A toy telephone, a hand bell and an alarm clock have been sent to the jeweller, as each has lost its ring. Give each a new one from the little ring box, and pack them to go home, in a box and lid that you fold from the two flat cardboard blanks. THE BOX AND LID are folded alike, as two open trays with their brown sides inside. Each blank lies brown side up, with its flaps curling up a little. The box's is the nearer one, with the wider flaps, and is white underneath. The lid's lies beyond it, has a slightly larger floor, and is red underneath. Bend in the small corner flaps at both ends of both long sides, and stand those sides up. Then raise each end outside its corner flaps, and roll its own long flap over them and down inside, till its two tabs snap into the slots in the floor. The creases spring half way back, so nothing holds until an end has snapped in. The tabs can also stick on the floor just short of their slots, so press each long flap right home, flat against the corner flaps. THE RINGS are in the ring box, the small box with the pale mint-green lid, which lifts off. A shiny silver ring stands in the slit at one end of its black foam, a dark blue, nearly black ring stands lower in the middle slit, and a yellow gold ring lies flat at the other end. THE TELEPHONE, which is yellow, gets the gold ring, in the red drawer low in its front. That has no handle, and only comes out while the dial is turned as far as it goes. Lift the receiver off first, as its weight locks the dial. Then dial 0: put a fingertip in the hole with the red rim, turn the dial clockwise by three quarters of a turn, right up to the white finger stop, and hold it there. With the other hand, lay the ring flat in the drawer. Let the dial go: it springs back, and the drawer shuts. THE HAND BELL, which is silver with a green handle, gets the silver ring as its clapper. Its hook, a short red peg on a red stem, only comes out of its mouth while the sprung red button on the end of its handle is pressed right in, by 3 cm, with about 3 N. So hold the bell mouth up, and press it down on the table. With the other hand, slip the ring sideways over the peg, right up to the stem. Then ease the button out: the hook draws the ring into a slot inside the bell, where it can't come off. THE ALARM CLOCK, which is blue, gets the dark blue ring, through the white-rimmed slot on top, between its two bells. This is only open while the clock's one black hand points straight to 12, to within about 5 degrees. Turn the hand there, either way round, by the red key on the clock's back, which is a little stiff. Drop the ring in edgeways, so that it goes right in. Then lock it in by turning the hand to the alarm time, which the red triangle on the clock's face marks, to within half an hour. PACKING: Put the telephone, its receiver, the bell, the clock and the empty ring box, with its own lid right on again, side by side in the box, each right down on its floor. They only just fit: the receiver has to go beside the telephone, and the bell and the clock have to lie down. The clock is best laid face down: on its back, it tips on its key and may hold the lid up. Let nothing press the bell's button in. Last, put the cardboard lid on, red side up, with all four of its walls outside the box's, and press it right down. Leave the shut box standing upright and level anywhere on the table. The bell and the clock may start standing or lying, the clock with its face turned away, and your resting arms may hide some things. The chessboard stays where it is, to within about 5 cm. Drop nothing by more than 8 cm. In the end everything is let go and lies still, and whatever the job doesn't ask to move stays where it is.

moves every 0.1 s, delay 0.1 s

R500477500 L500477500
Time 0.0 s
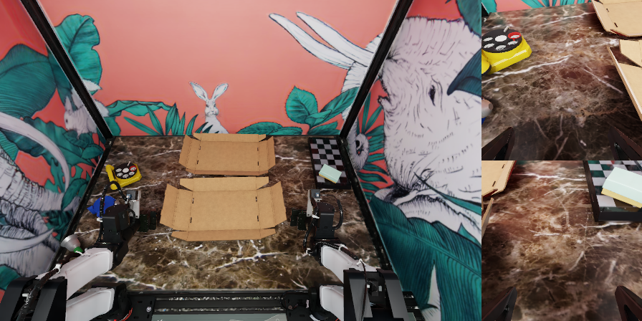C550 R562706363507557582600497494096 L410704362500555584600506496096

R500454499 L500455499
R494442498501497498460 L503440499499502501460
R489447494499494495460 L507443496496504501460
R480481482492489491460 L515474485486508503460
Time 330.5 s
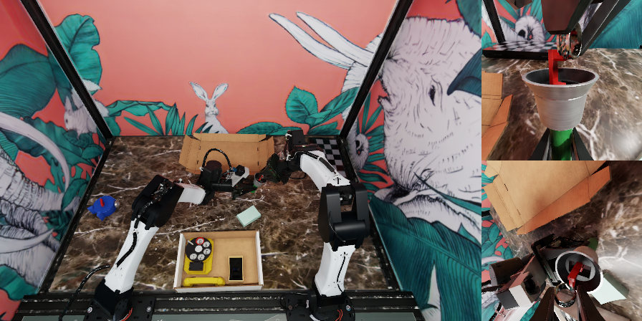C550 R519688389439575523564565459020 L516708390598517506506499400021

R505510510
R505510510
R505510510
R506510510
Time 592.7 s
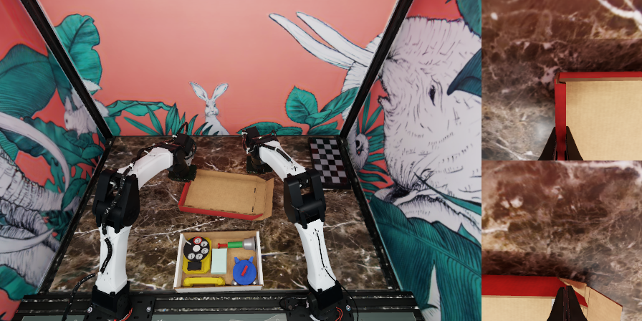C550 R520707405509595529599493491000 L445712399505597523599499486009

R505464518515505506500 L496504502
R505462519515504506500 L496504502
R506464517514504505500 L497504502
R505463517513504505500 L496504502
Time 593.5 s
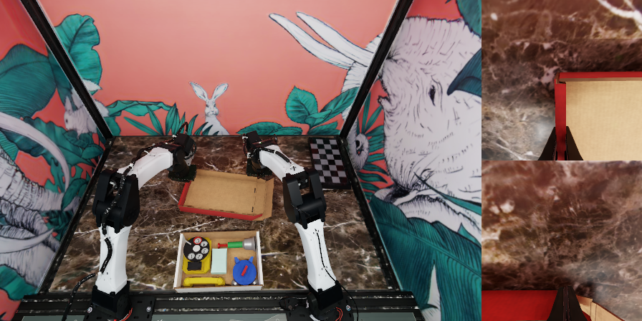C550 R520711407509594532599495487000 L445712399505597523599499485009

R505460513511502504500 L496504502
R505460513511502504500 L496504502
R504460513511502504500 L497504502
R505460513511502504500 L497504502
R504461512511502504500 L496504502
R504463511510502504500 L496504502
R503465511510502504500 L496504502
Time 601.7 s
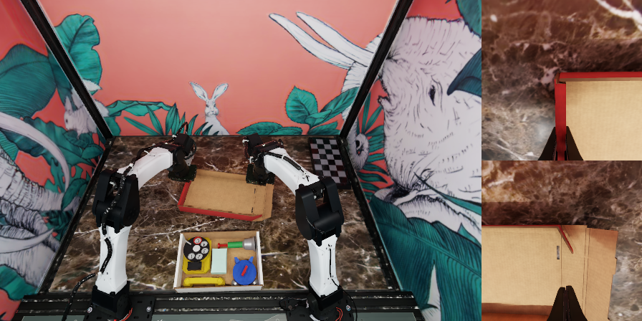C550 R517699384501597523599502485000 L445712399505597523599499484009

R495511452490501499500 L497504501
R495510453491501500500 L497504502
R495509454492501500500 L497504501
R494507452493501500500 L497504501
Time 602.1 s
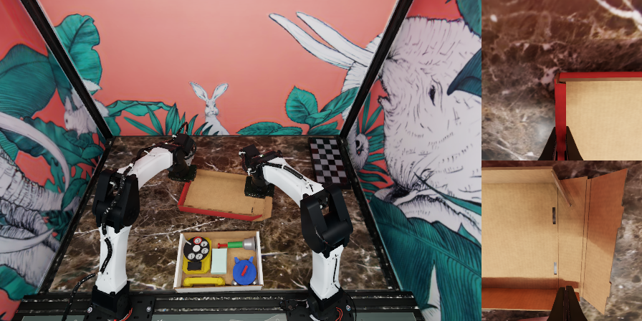C550 R516700371502598517599500486000 L445712399505597523599499484009

R494507451493501500500 L497504501
R495508454493502500500 L497504501
R495515459493502500500 L497504501
R496521463493502500500 L496504501
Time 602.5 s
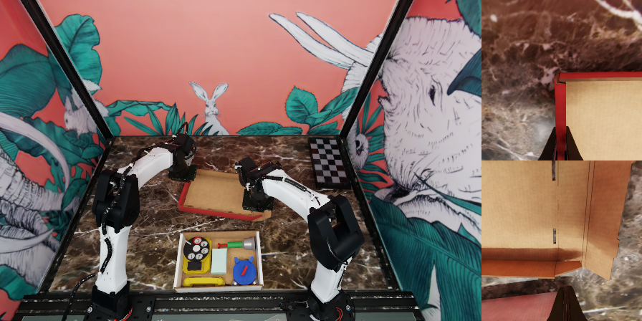C550 R514700357501599514599501486000 L445712399505597523599499484009

R498534474494502500500 L497504501
R499542486495502500500 L497504501
R499535496497502500500 L497504501
R498526499 L497504501
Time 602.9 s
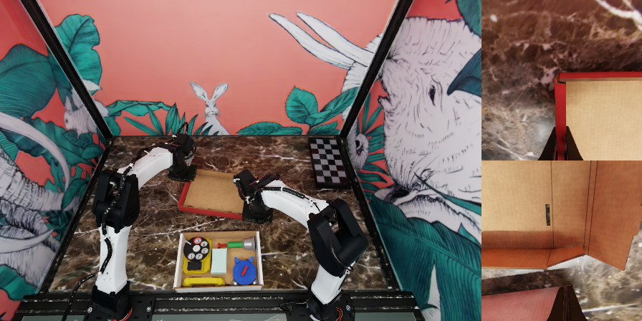C550 R514706351501599511599500485000 L445712399505597523599499484009

R499521499497501499500 L497504502
R502520496495501498500 L497504501
R505519505496501497500 L496504501
R508517515498501496500 L497504501
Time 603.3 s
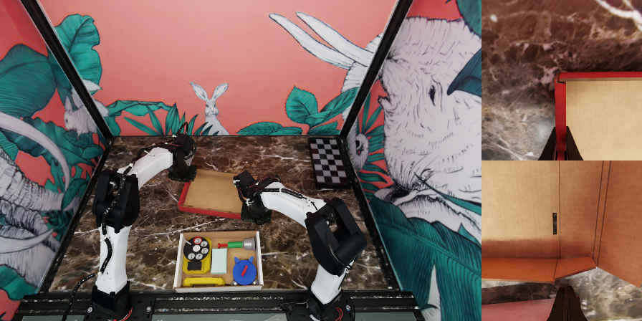C550 R512709353499599515599504485000 L445712399505597523599499484009

R509514524500500496500 L496504501
R508509533503499496500 L497504501
R502504537503498496500 L497504501
R497503538503498496500 L497504501
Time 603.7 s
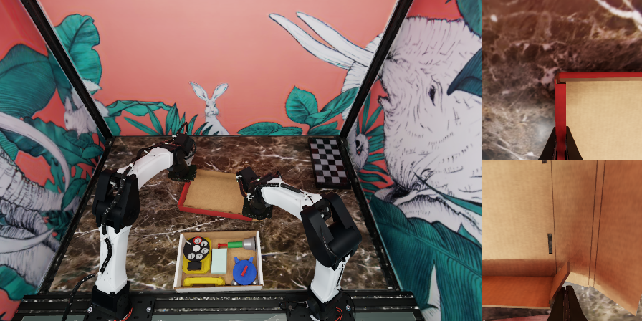C550 R514711358500599515599503483000 L445712399505597523599499484009

R500492532500498496500 L497504501
R507484524498498496500 L497504501
R514478518497498496500 L497504501
R518479512495498496500 L496504501
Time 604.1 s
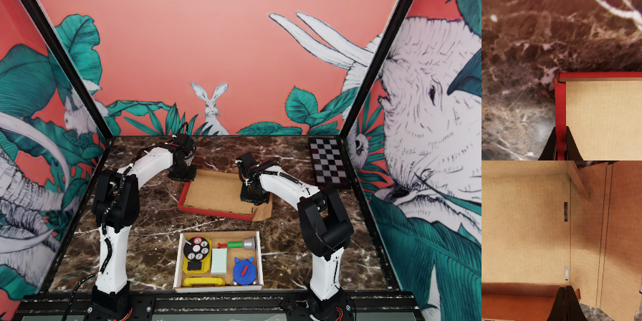C550 R512703373498597524598506483000 L445712399505597523599499484009

R523491504496496499500 L497504501
R527500499498494504500 L497504501
R530508493502491509500 L497504501
R529506494507490515500 L497504501
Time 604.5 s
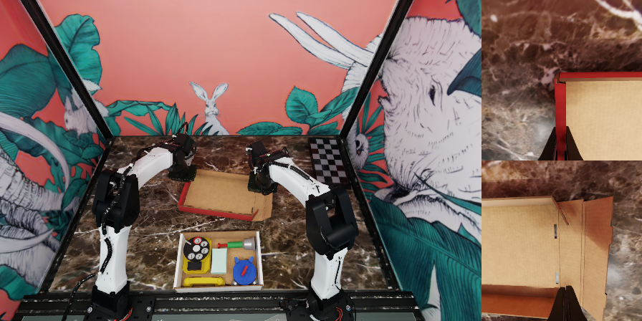C550 R520698377496597525598508484000 L445712399505597523599499484009

R524503499512488519500 L497504501
R520501505514487521500 L497504501
R517503507515486521500 L497504501
R515503507515485521500 L496504501
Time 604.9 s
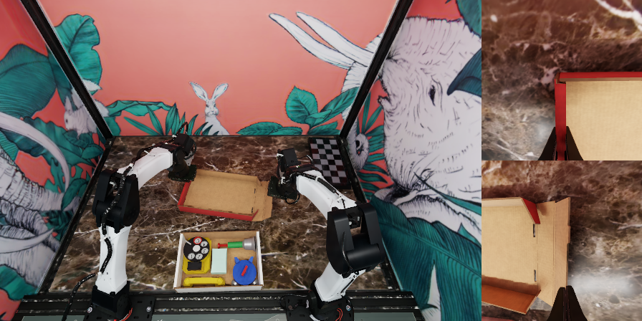C550 R533699375480592534596525489000 L445712399505597523599499484009

R508509505513486520500 L497504501
R501513505511486518500 L497504501
R492520504507488515500 L497504501
R487523504504489512500 L497504501
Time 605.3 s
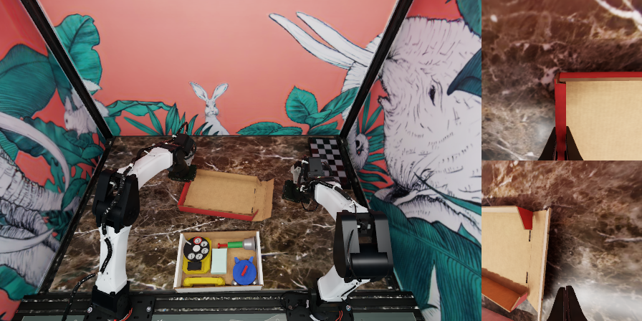C550 R540702376463583542591541498000 L445712399505597523599499484009

R485527503500491510500 L496504501
R488529500498493508500 L497504501
R489526498497494507500 L497504501
R491523497497495506500 L497504501
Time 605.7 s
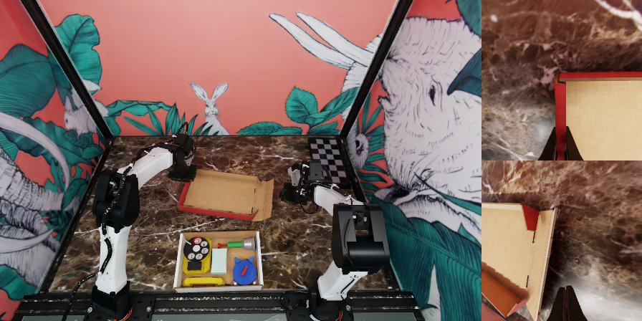C550 R537707377454579541588548505000 L445712399505597523599499484009

R493522497497496505500 L497504501
R494522496496496505500 L497504501
R495523495496496505500 L496504501
R495521494496497504500 L497504501
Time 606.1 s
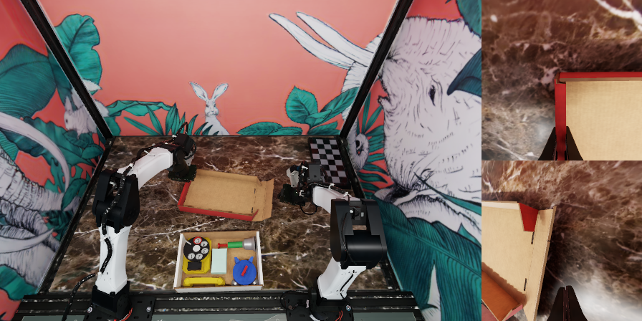C550 R536709378452578541586550506000 L445712399505597523599499484009

R495518493496497504500 L497504501
R495516493496497503500 L497504501
R495516494496497503500 L497504501
R495517493496497503500 L497504501
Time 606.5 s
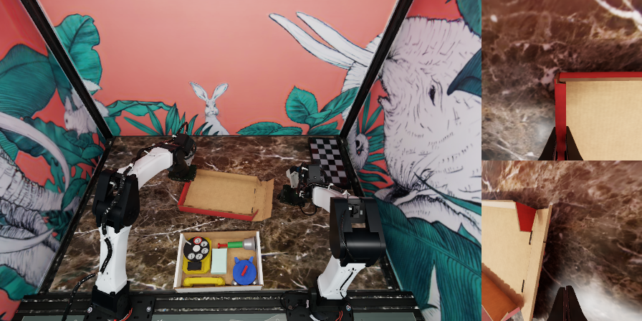C550 R536711378451577541586551507000 L445712399505597523599499484009

R495517493496497503500 L497504501
R495517492496497503500 L497504501
R495516492495497503500 L497504501
R495516492495497503500 L497504501
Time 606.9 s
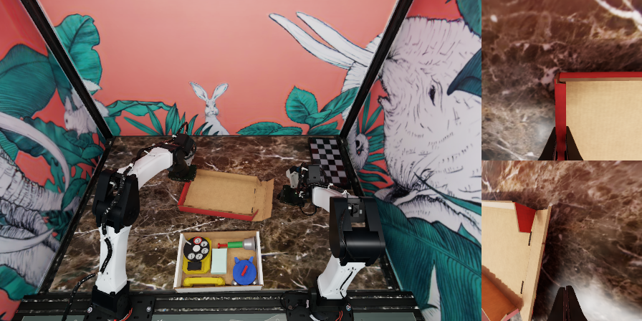C550 R536711379451577541586551507000 L445712399505597523599499484009

R495516492495497503500 L497504501
R495515492495497503500 L497504501
R495515492496497503500 L497504501
R495515492496497503500 L497504501
R495515492496498503500 L496504501
R495515492495498503500 L497504501
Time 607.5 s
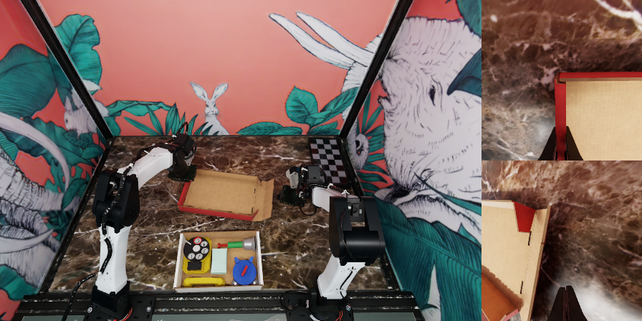C550 R536711379450577541585551507000 L445712399505597523599499484009

R495515492495498503500 L497504501
R495514492495498503500 L497504501
R495514492495498503500 L497504501
R495514492495498503500 L497504501
R495514492495498503500 L497504501
R495514492495498503500 L497504501
R496513493496498502500 L497504501
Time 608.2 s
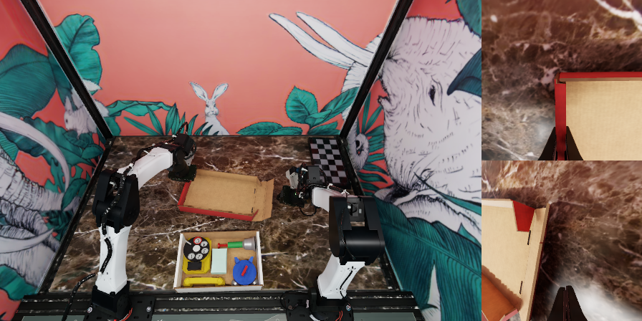C550 R536712378450577540585552507000 L445712399505597523599499484009

R497508495497498501500 L497504501
R498503498 L497504501
L497504501
L497504501
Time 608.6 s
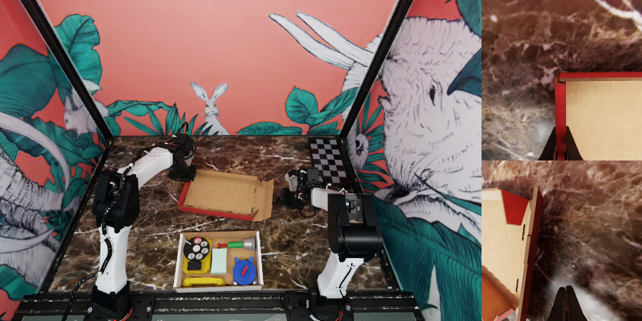C550 R535715377449577537584553506000 L445712399505597523599499484009

R489500501499500502514 L498503500
R480499501499501504506 L500502500500500500492
R481499502499502504500 L500502500
R483496502497506510500 L500502500
R487494503494510516507 L500502500
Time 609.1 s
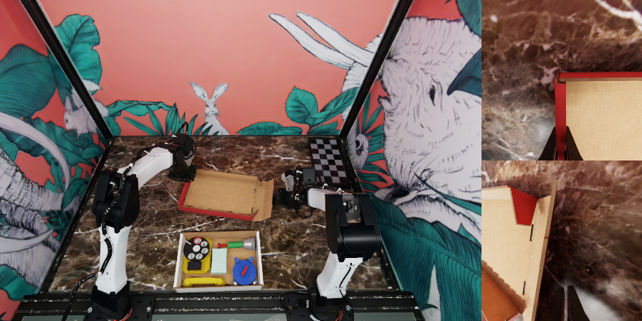C550 R531715377447576537583555506003 L445712399505597523599499484009

R487492503492512520514 L500502500
R485490503492512523512 L500502500
R488492503494509518505 L500502500
R488491503497505515513 L500502500
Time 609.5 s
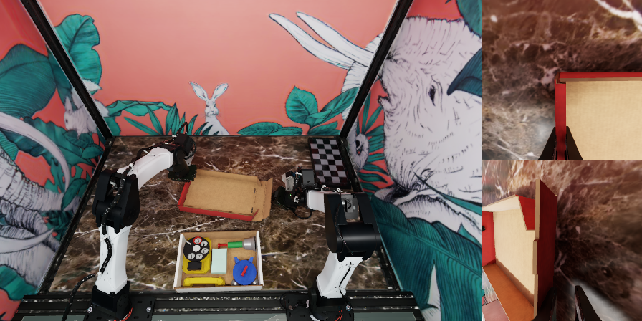C550 R527713377439569538573568494016 L445712399505597523599499484009

R489491504500503512513 L500502499
R488491504501502511507 L500502500
R488491504502502510500 L500502500
R488490505503501510500 L500502500
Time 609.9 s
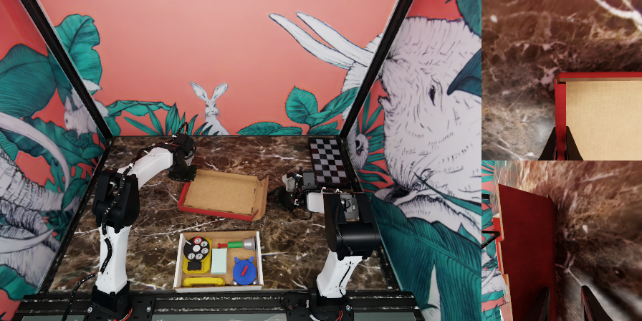C550 R526712377434564539565575489029 L445712399505597523599499484009

R487490505503501510500 L500502500
R488491504503500508500 L500502500
R490492504503499506500 L500502500
R491492503503498504500 L500502500
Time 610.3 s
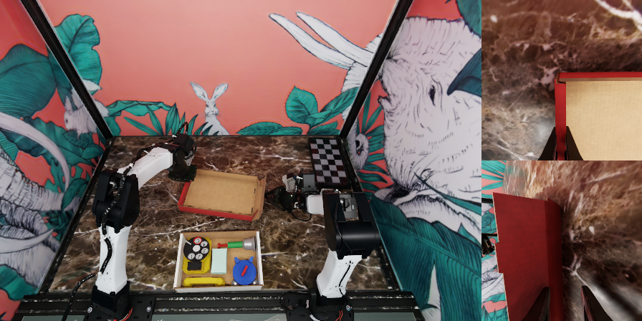C550 R524711378431559542560579488029 L445712399505597523599499484009

R491493502502498503500 L500502499
R492494502502498503500 L500502499
R492494502502498503500 L500502500
R492494502502498503500 L500502500
R492494502502498502500 L500502500
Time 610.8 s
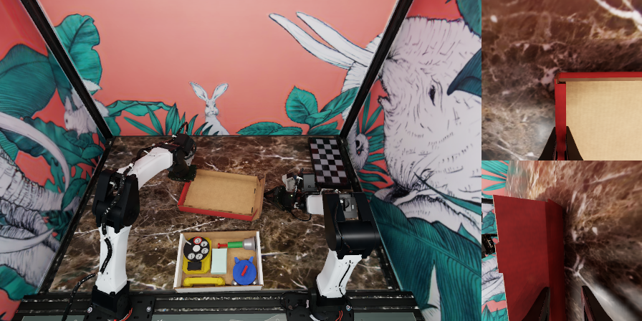C550 R524711378430558542559580488029 L445712399505597523599499484009

R492494502502498502500 L500502499
R492494502502498502500 L500502500
R492494502502498502500 L500502500
R493494502502498502500 L500502499
R494495502502498502500
R496496501 L500502500
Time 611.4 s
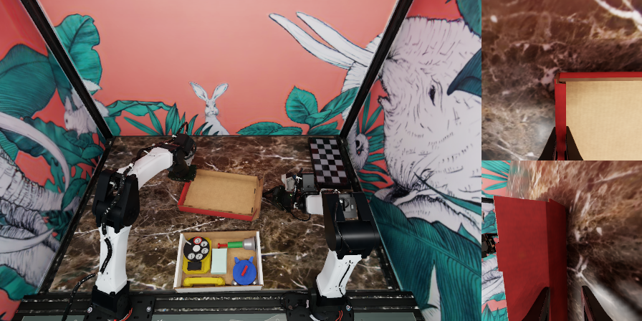C550 R523710378429557542558580489029 L445712399505597523599499484009

R496496501 L500502500
R497497501 L500502500
R497497501 L500502499
R497497501 L500502499
R497497501 L500502500
R497497501 L500502500
R497498501 L500502499
R498498501 L500502499
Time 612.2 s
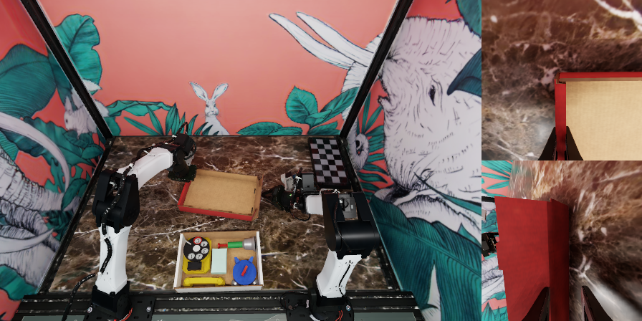C550 R522710378429556542558581490029 L445712399505597523599499484009

R499499501 L500502499
L500502499
L500502500
R494498502
R490498502 L500502499
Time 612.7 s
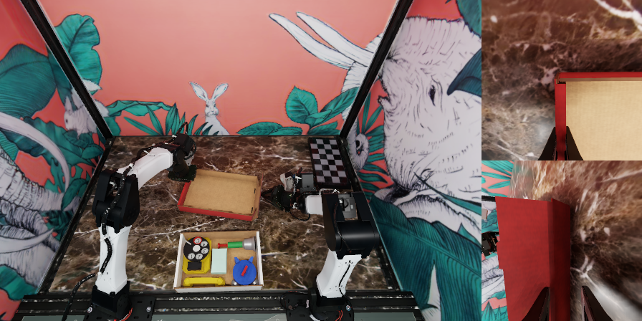C550 R522710378428556542557581490029 L445712399505597523599499484009

R487498503 L500502499
R492499503 L501502499
R495500505499502498507 L501502499
R497501505499503498507 L501502499
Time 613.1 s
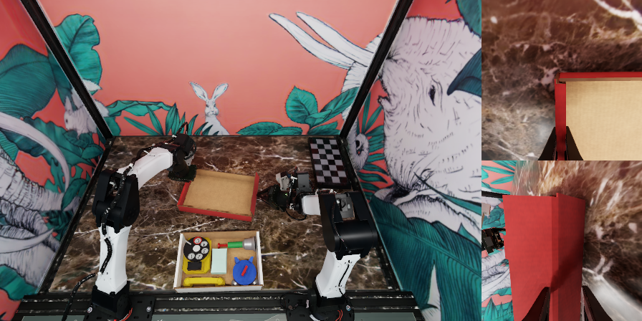C550 R518709378426554540556582492030 L445712399505597524599499483009

R496500506500503497500 L500502499
R497501506500504497500 L501502499
R498501507500504496500 L501502499
R500502507500504496500 L501502499
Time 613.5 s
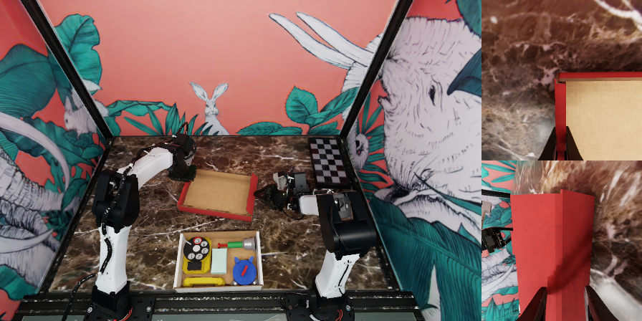C550 R515708378426554539556583492035 L445712399505597524599499483009

R502502507500503497500 L501502499
R504503506500504497500 L501502499
R506504505500504497500 L501502499
R506504505500504496500 L501502499
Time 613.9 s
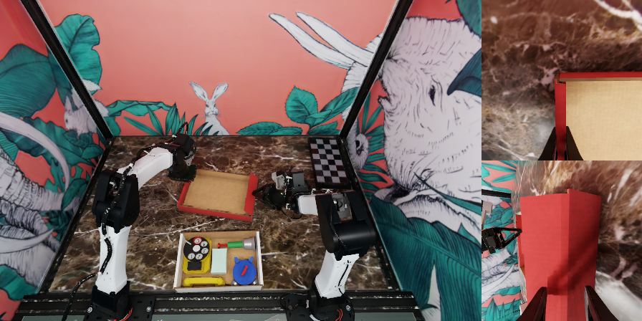C550 R513707378426554539556583492035 L445712399505597524599499483009

R506505505500503496500 L501502499
R506505504499503496500 L501502499
R506505504499503496500 L500502499
R506505504499503496500 L501502499
R506505504499503496500 L501502499
R507505504499504496500 L501502499
R506506503499503496500 L501502499
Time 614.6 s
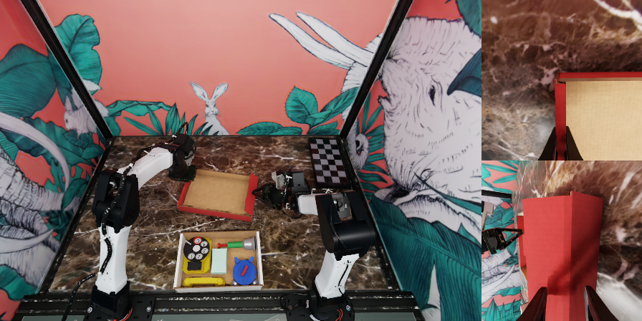C550 R513707379426554540556583492035 L445712399505597524599499483009

R506506503499503496500 L501502499
R506506502499503496500 L501502499
R503506503497502491506 L500502499
R500506503495500487506 L500502499
R499506503494499486500 L500502499
R501509500493499483500 L501502499
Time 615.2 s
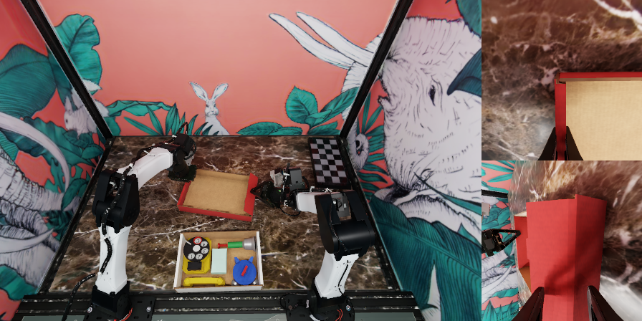C550 R512706380428558538559580491041 L445712399505597524599499483009

R503513497491499480500 L501502499
R503514496491499477500 L501502499
R504515496491499475500 L501502499
R505516494491499474494 L502502498
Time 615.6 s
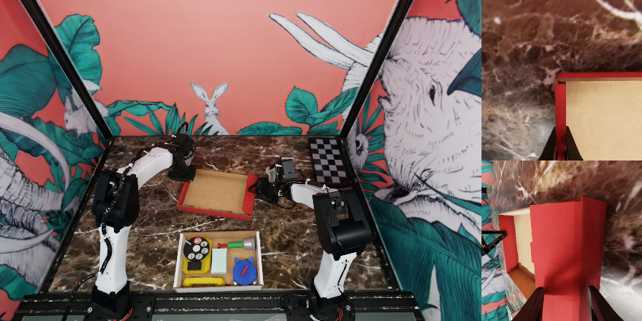C550 R511706381436568534570571489041 L444712399504597524599500484009

R507517493491499474494 L502502498
R508516492493499480500 L503502498
R508514491494499487500 L503502498
R509514491495500491500 L503502498
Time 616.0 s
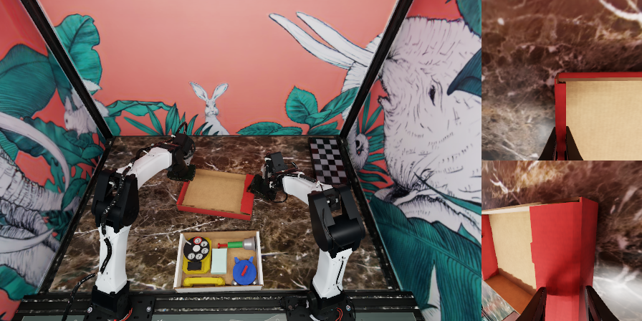C550 R510707382451582530583554486036 L444712400504597524599500484009

R509513491495500493500 L503502498
R509513491495500494500 L503502498
R509512491495500494500 L502502498
R509512491495500494500 L502502498
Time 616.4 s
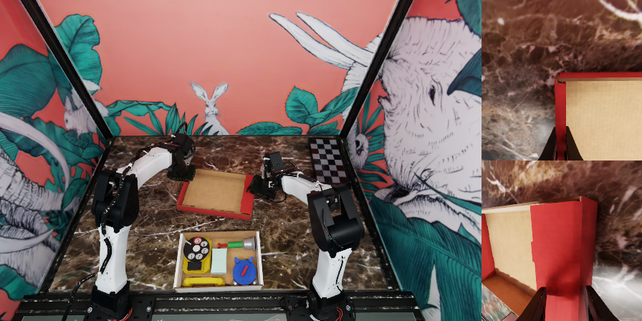C550 R510707382453583530584553487036 L444712400504597524599500484009

R509512491495500494500 L502502498
R509512492495500494500 L502502498
R509512492496500494500 L501502498
R508511492496500495500 L501502498
R508509493496500496500 L501502498
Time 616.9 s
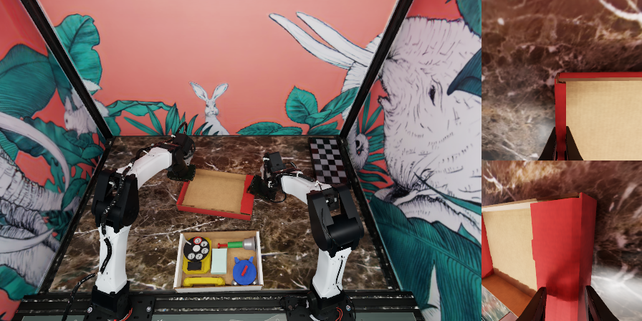C550 R510708381453584529584552487036 L444712400504597524599500484009

R508510493496500496500 L501502498
R508510493496500496500 L501502498
R508510493496501495500 L501502498
R508510493496501495500 L501502498
R508509493496501496500 L501502498
R508509493496501496500 L501502498
R508509493496501496500 L501502498
R508509493496501496500 L501502498
R508509493496501496500 L501502498
R507511493495501488500 L501502498
R506513494493501481500 L501502498
R506514494491501475495 L501502498
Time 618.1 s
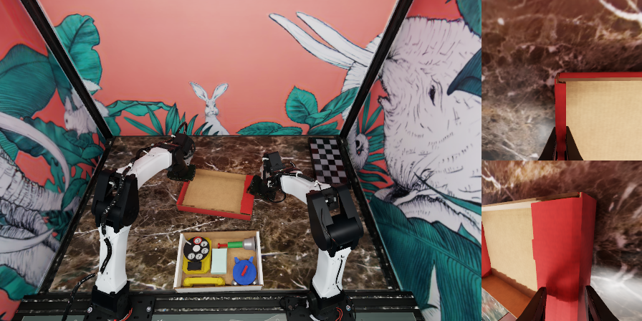C550 R510708381456586528586549487036 L444712400504597524599500484009

R508515494491501473495 L501502498
R508515494492501472494 L501502498
R507516494492502472500 L501502498
R508517494493502474492 L501502498
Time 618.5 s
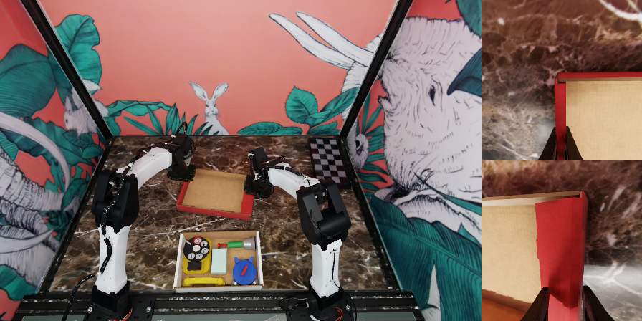C550 R510710382479595522596524485030 L444712400504597524599500484009

R508518494494503477493 L502502498
R508515494495503484500 L502502498
R508513494496502490500 L501502498
R508511494497502494477 L502502498
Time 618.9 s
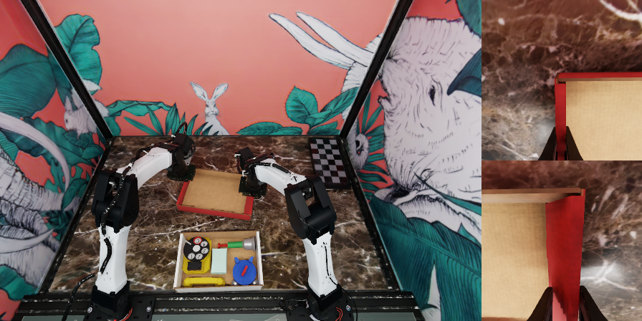C550 R510713382499598519599504485023 L444712400504597524599500484009

R509508494497502496477 L502502498
R504508495498502499490 L502502498
R503508495498501500492 L502502498
R503508495498501500492 L501502498
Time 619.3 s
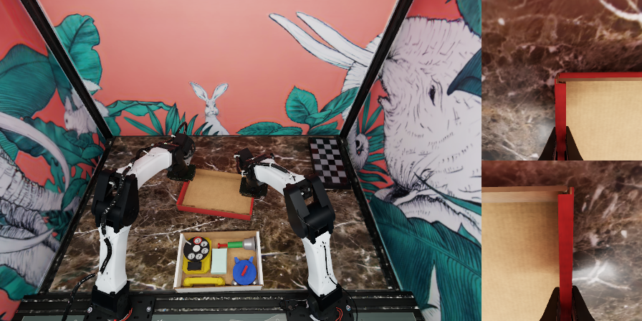C550 R512713381503598518599500484009 L444712400504597524599500484009

R503508495498501500492 L502502498
R503508495 L502502498
R503508495 L502502498
R503508495 L501502498
R503508495 L501502498
R503508495 L502502498
R503508495 L502502498
R503508495 L502502498
R503508495 L501502498
R503508495 L501502498
R503508495 L502502498
R503508495 L501502498
R503508495 L502498498499499499518
R503508495 L501494498499499499518
R503508495 L502491498499499499514
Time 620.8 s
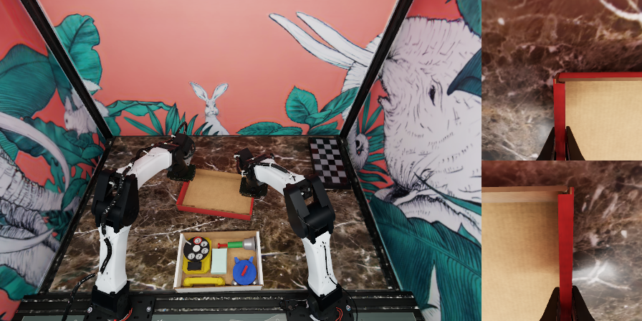C550 R512713381503598518599500484009 L444712400503597524599500484018

R503508495 L502484499
R503508495 L502468500
R503508495 L502453501
R503508495 L503450502
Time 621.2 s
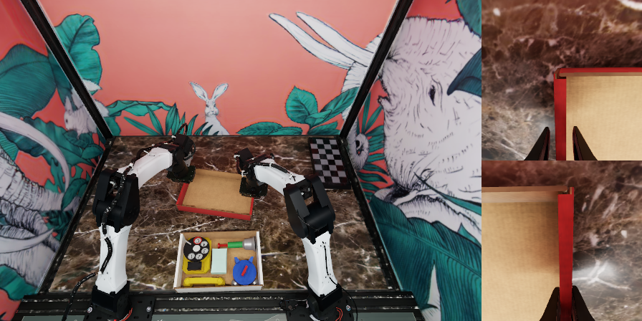C550 R512713381503598518599500484009 L443711399503598522599501484025

R503508495 L499447499502499494500
R503508495 L494447493500499490500
R503508495 L488445490501500483500
R503508495 L483439492503500477500
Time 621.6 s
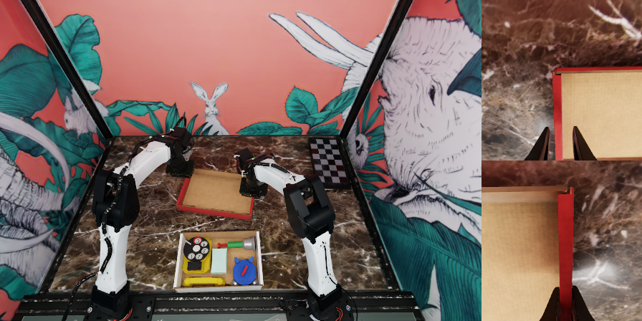C550 R512713381503598518599500484009 L444705399507598520599496484025

R503508495 L480438491505500473500
R503508495 L484442489505501472500
R503493494 L490449487504502471500
R503479494 L494451487505503471500
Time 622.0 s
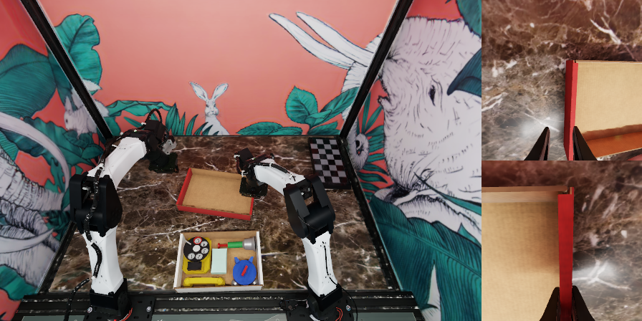C550 R512713381503598518599500484009 L434694397528594521596474488025

R504467497500500501492 L500454488508503471540
R504456502503498502492 L504455488512502472540
R507454513510494504492 L512457492517500473536
R510452522516490506492 L516458497522498474515
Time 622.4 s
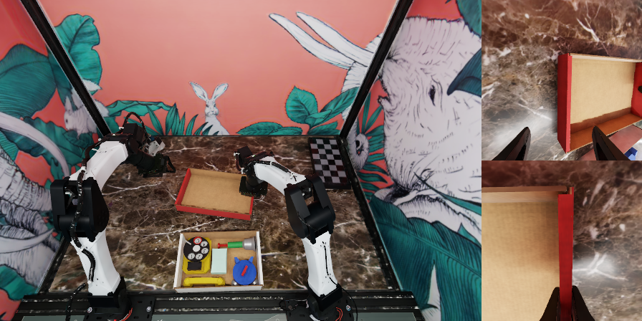C550 R511710380502599516599500486009 L430691392549584522587452490068

R511452529522487507492 L518459501524497474508
R513456534525486507492 L517458505525497474500
R512461536526485506492 L515456508526498474500
R509461538528484505492 L514455509526499474500
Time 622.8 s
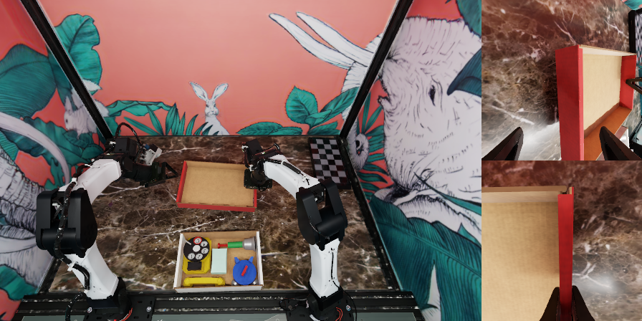C550 R514701386493595530600508498009 L434691387565569533575436486079

R507460539529484504492 L514454507526501474500
R506456540531485503492 L514453506527503474500
R506453541533486502492 L514453504527506474500
R507451541534486501492 L514452502527508475500
